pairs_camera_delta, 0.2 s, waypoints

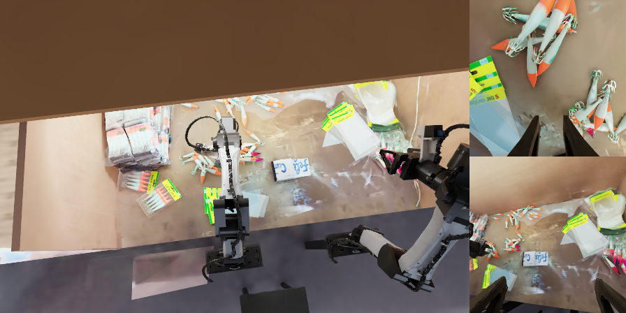R 449 -11 864, -29 -48 83, 95 -4 31, 93. L -40 18 1185, -12 26 96, 26 -92 28, 26. Camera 1239, 0 -28 -96

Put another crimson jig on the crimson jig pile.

R: position x=+0 y=+0 z=+0 rotation rx=+0.0 ry=-0.1 rz=-0.1 | L: position x=-61 y=-11 z=-15 rotation rx=+6.1 ry=-11.0 rz=-21.3 grip=+1
